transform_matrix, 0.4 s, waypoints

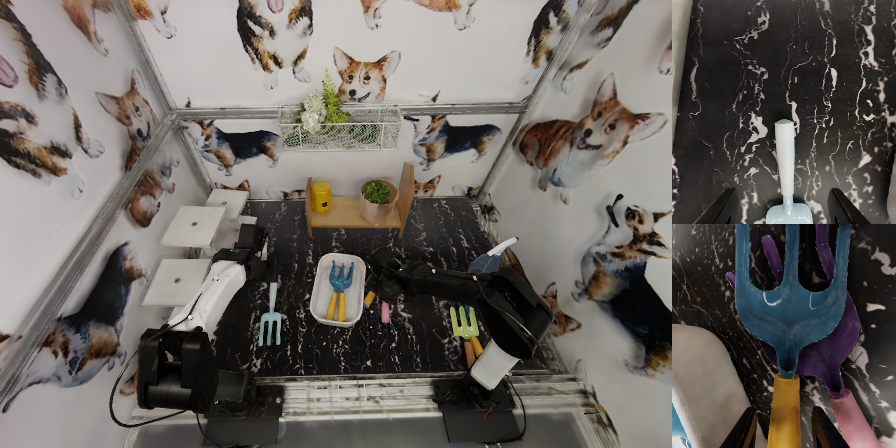R 301 -79 48, 38 13 -92, -52 -79 -33, 36. L 317 273 133, 40 -1 -92, -1 -100 0, 56. Camera -114 66 872, 64 -2 -76, -3 -100 0
right matrix: 0.763 -0.521 0.383 0.301 -0.602 -0.789 0.126 -0.079 0.236 -0.326 -0.915 0.048; gripper: 0.036
left matrix: 0.916 -0.007 0.401 0.317 -0.005 -1.000 -0.007 0.273 0.401 0.005 -0.916 0.133; gripper: 0.056

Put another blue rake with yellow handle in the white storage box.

right matrix: 0.775 -0.517 0.363 0.305 -0.597 -0.787 0.155 -0.067 0.205 -0.337 -0.919 0.022; gripper: 0.030
left matrix: 0.916 -0.007 0.401 0.317 -0.005 -1.000 -0.006 0.273 0.401 0.004 -0.916 0.133
